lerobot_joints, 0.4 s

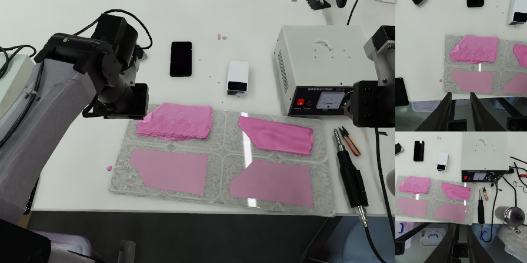R joints -13 75 99 -83 -7 -12, 277 -271 322, 51 2 -86, 2 -100 -1, 22. L joints -14 91 91 -71 -1 -12, 340 155 211, 30 -4 -95, -3 -100 3, 34. Camera 1 3 701, 51 1 -86, 2 -100 0
{"right_j1.pos": -13.1, "right_j2.pos": 75.4, "right_j3.pos": 99.2, "right_j4.pos": -83.2, "right_j5.pos": -6.7, "right_j6.pos": -12.0, "right_grip.pos": 23, "left_j1.pos": -13.7, "left_j2.pos": 91.2, "left_j3.pos": 90.7, "left_j4.pos": -71.0, "left_j5.pos": -1.3, "left_j6.pos": -12.1, "left_grip.pos": 37}

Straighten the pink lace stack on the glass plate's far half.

{"right_j1.pos": -13.1, "right_j2.pos": 75.4, "right_j3.pos": 99.2, "right_j4.pos": -83.2, "right_j5.pos": -6.7, "right_j6.pos": -12.0, "right_grip.pos": 24, "left_j1.pos": -19.8, "left_j2.pos": 100.5, "left_j3.pos": 93.1, "left_j4.pos": -65.5, "left_j5.pos": -5.1, "left_j6.pos": -19.7, "left_grip.pos": 37}
